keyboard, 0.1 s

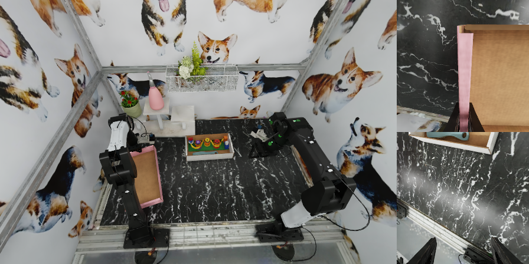R 270 660 414, -44 90 3, 86 40 32, 64. L -334 775 525, 13 99 4, 27 1 -96, 9. Camera 895, 0 76 65, 100 0 0

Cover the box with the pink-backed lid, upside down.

R> a10 r7 s6 i1 q1 j4 L> d15 r4 w1 i1 q4 l3 x9
